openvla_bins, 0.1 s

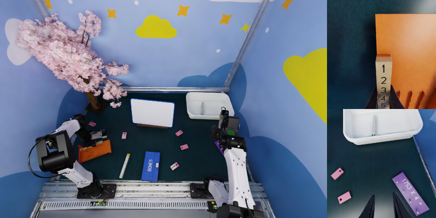R 303 122 782, 13 -3 99, 98 17 -12, 25. L -454 231 910, 7 63 78, 36 71 -61, 16. Camera 894, 1 -63 -78

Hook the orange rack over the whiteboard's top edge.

128 128 128 128 128 128 68 128 126 125 128 128 128 0
